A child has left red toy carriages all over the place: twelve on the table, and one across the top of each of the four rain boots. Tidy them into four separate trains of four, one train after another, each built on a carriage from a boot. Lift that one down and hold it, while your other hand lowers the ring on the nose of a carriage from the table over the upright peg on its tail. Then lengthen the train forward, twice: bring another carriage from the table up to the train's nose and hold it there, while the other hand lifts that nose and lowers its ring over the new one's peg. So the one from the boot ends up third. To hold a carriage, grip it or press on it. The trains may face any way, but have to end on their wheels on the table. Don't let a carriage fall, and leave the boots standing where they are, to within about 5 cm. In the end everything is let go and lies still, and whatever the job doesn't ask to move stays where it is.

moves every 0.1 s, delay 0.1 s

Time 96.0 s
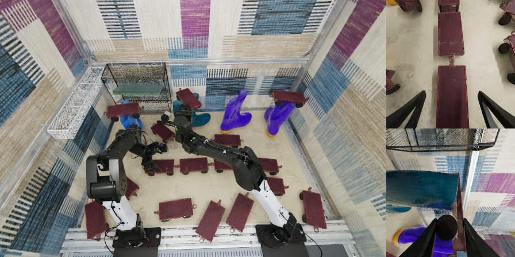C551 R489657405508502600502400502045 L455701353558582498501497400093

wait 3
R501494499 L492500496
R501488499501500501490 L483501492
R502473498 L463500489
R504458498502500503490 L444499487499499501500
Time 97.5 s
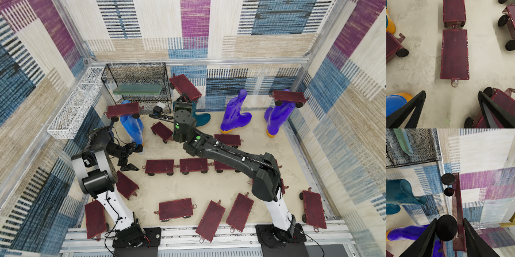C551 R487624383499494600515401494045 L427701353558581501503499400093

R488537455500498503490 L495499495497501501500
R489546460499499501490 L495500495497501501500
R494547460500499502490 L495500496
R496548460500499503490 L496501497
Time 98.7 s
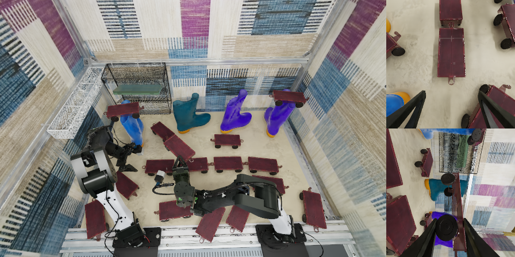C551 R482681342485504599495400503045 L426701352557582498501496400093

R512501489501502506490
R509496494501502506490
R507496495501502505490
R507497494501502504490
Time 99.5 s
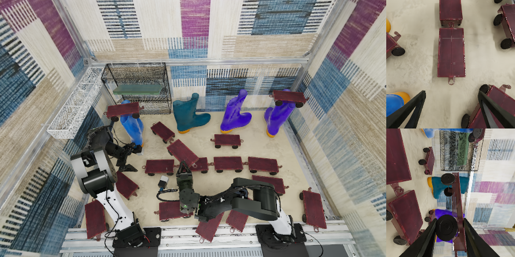C551 R485684339486502599499400502045 L426701352557582498501496400093

R502498499
R501498500
hold
hold
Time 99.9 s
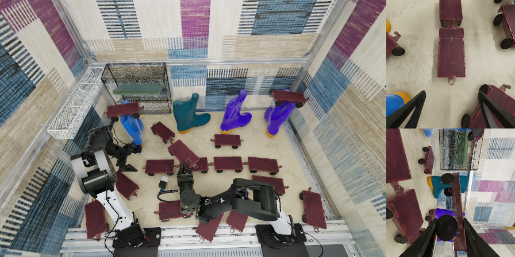C551 R485684338486501599500400501045 L426701352557582498501496400093

hold
L504483503504494502500
L508466505508488504500
L518450508509475504500
L528439508508463502500
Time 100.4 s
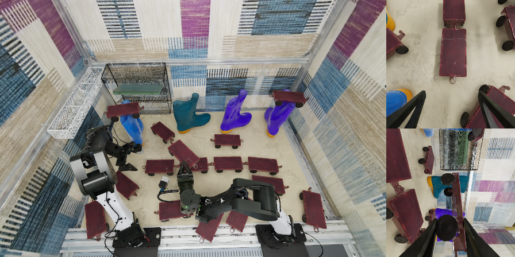C551 R485684338486501599500400501045 L426697353555583503508499400093

L537441510504455498500
L538449514500450494500
L535457518497446492500
L530462519495444493500
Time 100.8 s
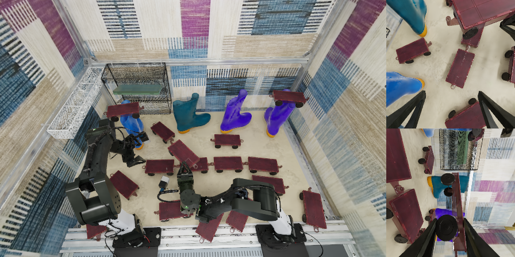C551 R485684338486501599500400501045 L437679353547584527544504410093

L527461521494441495500
L525458522494438497500
L524456521498435499500
L524455518501432500500
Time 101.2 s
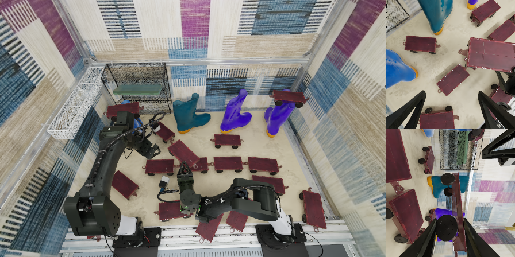C551 R485684338486501599500400501045 L450669356533587537580495441093

L525477509501431500500
L524496505501431500500
L524513501500431500500
L523516500502432501500
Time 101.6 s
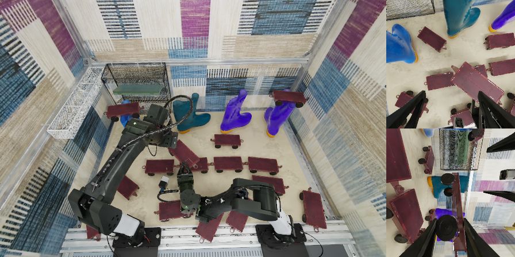C551 R485684338486501599500400501045 L466663356508590544599496490093

L523511499506435501500
L522508496508439502500
L512503495509451502500
L504500495509462502500
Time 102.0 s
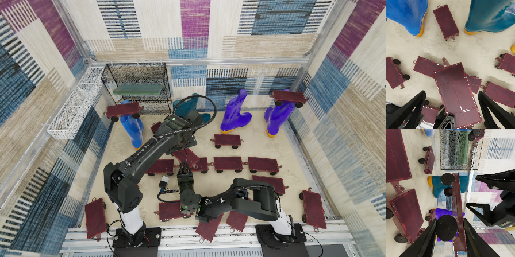C551 R485684338486502599499400501045 L480671354483591537590499543093

L493495496508475503500
L491491499508484503500
L492491501507491503500
L495493502506495503500
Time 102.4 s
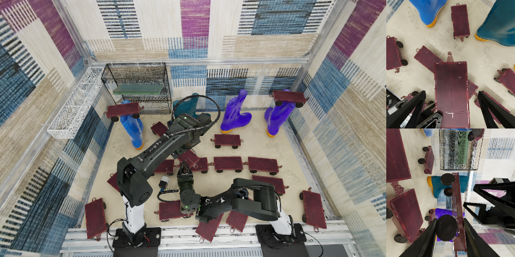C551 R485683338486501599500400501045 L480671352474590534577499564093

L496494503506498503500
L497494504506499503500
L498494504505499503500
L498496503504499502500
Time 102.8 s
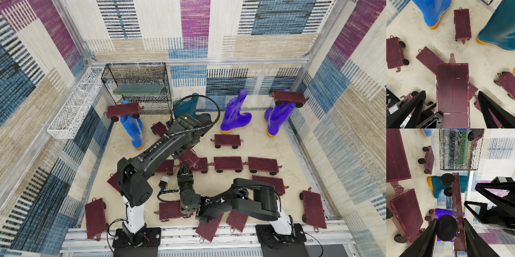C551 R485683338486501599500400501045 L480671352471589535575498566093

L499497502
L500498501
hold
hold
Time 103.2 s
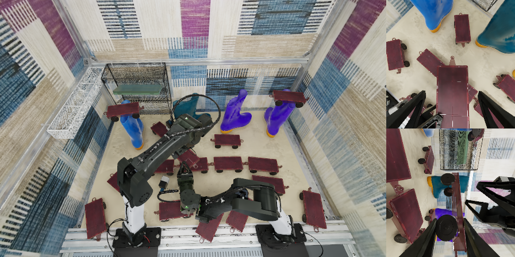C551 R485683338486501599500400501045 L479670353469587537574498567093

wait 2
L501499501499500498500
L502500502
L502501503
L502504503
L502512502
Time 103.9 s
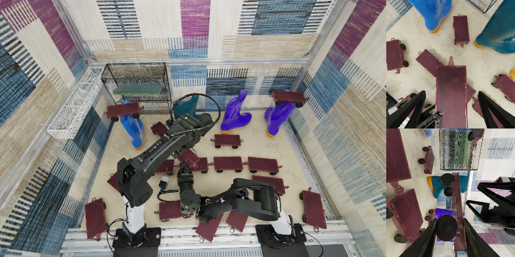C551 R485683338486501599500400501045 L480669353470587538574496567093

L502518502
L502525501
L501529500
L501525501
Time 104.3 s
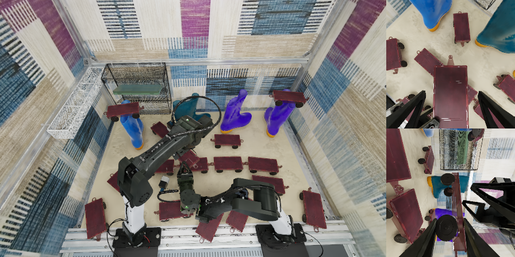C551 R485683338486501599500400501045 L480672354469587538574497567093

L501522501499500497500
L501515501500500496500
L501511500500500496500
L501505500500500496500
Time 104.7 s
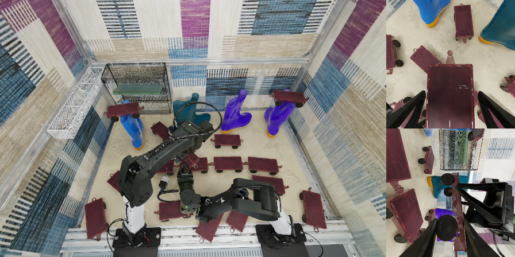C551 R485683338486501599500400501045 L480681354468587537574499567093

L500501499500500496500
L499500498499500497500
L498500497
L498500497
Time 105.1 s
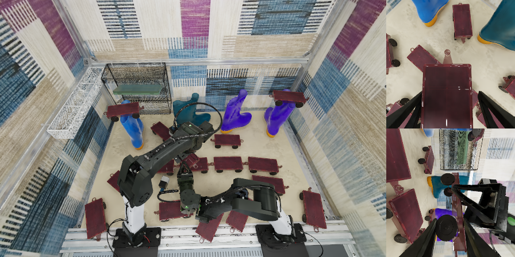C551 R485683338486501599500400501045 L481682355469587538574498567093

L498500496
L498499497499500498474
L497499498499500499474
L498499500500500499486
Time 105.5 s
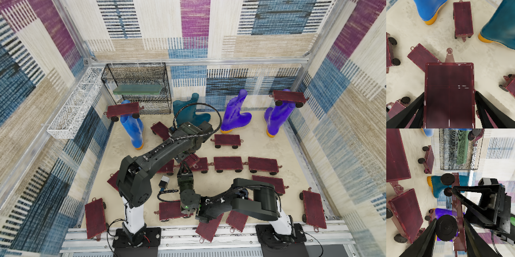C551 R486683339487502599500400501045 L481682353470588536574497567078

L500499502501501499493
L500499502501501499493
L500499502501501500493
L500499502
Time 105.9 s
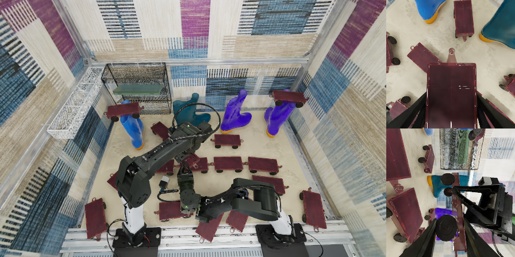C551 R486684339487502599499400501045 L480682353471589536574497567075

L500498501
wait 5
R499499500500500501523
R499499500500500501523
R500500500500500500517
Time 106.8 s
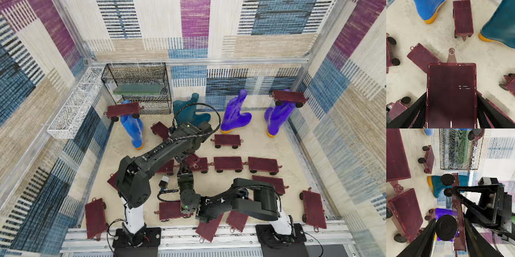C551 R486683339487501599500400501057 L481682354472589537575497566075

hold
L499502500
L499502500
L499502500
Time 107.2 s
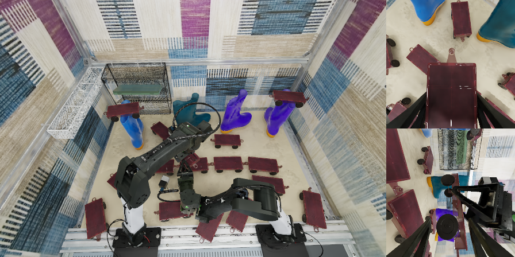C551 R486683339486501599502400501066 L481681354472588538576496565075

L499502499
R501500495 L499502499
R501498490500501499500 L499502499
R504494477 L499502499
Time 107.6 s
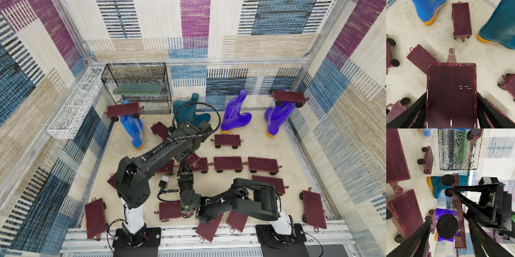C551 R485683338486501599501400501066 L481681354472588538575496566075

R507491467500501502500 L499502499
R514482465498501506500 L499502499
R519474470497502510500 L499502499
R528478484494502512527 L500502499
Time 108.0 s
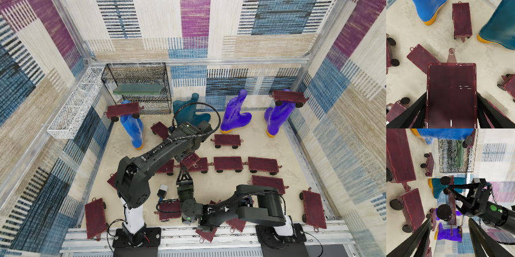C551 R486679327482501598503400502066 L481681354472588538575496566075

R533489494491501512527 L500502500
R540507501487498510514 L500496499501501499490
R543520503484496509500 L500489498502503497490
R548530504480493508500 L505487493504514497490
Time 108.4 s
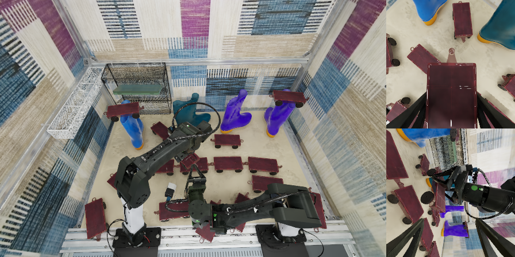C551 R496670324480506598520402510092 L480681354471588537575496566075

R551535505477491508500 L510485489505525496490
R555538506475491508500 L519492487505540496490
R554537504474490508500 L532499488505551497490
R552537502473489506500 L541509488503558498490
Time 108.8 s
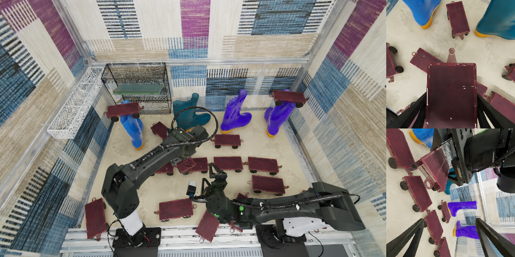C551 R514675326469522593530410531092 L478681348478588543587497549075

R550537500473488505500 L547513490502562498490
R549542499471488501500 L550512491502563497490
R548547497470487498500 L551510490502565496490
R544551494469486494500 L552508488503566494490
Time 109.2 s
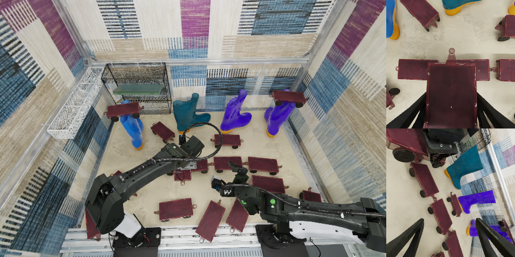C551 R530679328460535584537422550092 L483688343496589544600502505075

R540553489469485492500 L552507486503567493490
R533549485470483492500 L551503484503567492490
R529544483471483494500 L550499483504567491490
R526535482473483497500 L548497483504566490490
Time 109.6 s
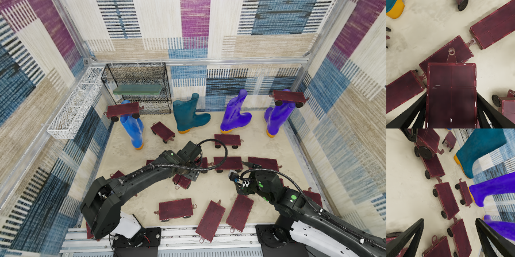C551 R549689332457556570535438571092 L493695337522592532581500442075

R523527482475483500500 L546499481504567490490
R522518483476483502500 L543507481503561490490
R521511485478483504500 L540513483502556490490
R524509486477483505500 L534520489503541488490
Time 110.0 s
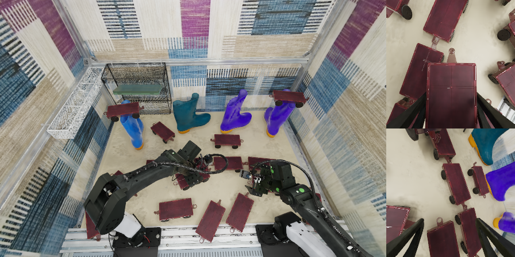C551 R562697331455572553531457585092 L500700332536593512538497407075

R528509485476483507500 L529527495504528488490
R532509485474483508500 L524529499504517487490
R534508485473483509500 L521529502503511488490
R527505483477483509500 L522517505503508488490
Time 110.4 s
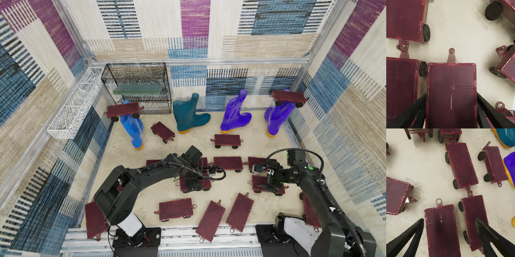C551 R576701332450581531527480594092 L503712328538593501514495401075

R520502481481485509500 L523506507504507488490
R505498480487488508500 L518503504502505490490
R497497481490492508500 L514502500500505492490
R493497483492495507500 L512501498499504493490
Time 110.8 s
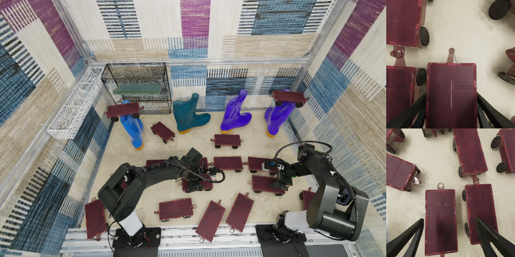C551 R585703331445582514516494598092 L506715330543590503511498401075

R494497486492498506500 L511501498499504494490
R494498489493500506500 L510501498499504494490
R495498490493500506500 L510501498499504494490
R495498492493501505500 L509501498499504495490
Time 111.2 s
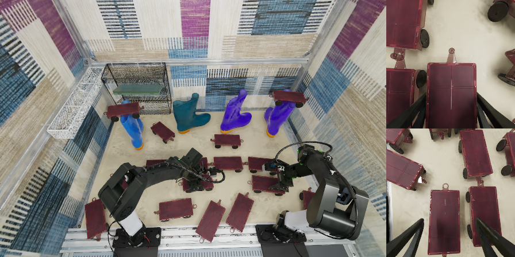C551 R584703329444582511513496599092 L507715330544590503511498401075

R496498494495501504500 L506500497499503497490
R496498496497501503500 L503500497499502498490
R498499497 L501500497
L501500497
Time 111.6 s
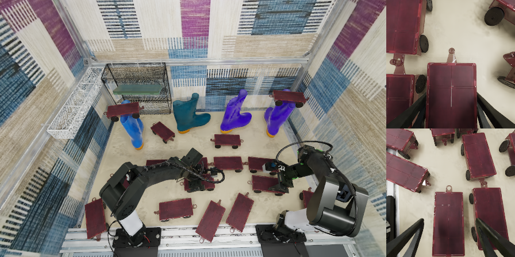C551 R583703328441580508514501599092 L508715330547588502508498400075

L500500498
L500501498
L499501498
L499501498
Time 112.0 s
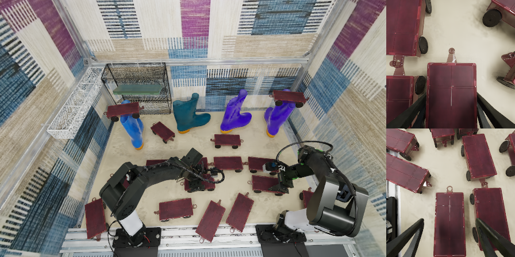C551 R583703328440580507514501599092 L509715330548588502507498400075

hold
hold
L499501498
L499501498
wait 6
R500505500
R500508499
R499517498
R499524497
R499526498
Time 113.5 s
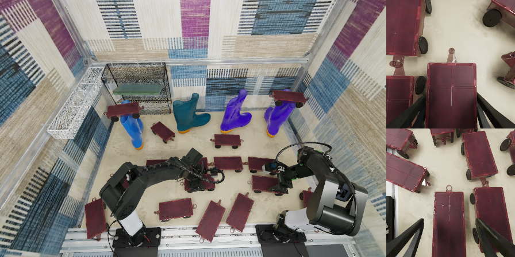C551 R583705327440580507514501599092 L509715330548588502507498400075

R500524501
R501521502
R501519502
R500517501
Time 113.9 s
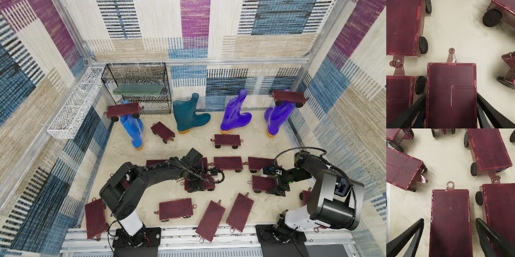C551 R583712327440579507514502599092 L509715330548588502507498400075

R500514501
R500510500
R500506500
R499504499
